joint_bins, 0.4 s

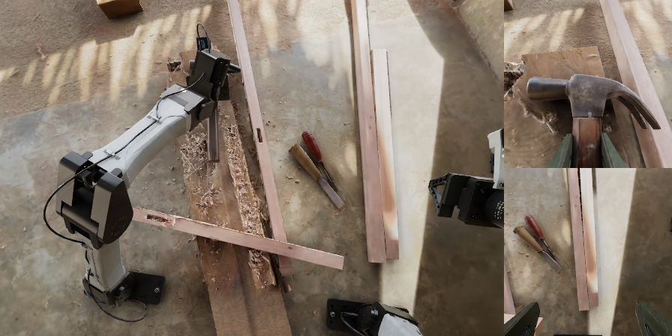R joints -13 78 98 -84 -7 -11, 278 -353 307, 46 1 -89, 1 -100 -1, 92. L joints -22 126 101 -23 -24 -24, 558 159 117, 72 14 -68, 19 -98 -1, 27. Camera 148 -13 771, 26 5 -96, 12 -99 -1

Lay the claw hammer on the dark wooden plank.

128 128 128 128 128 128 255 128 131 124 135 128 129 0
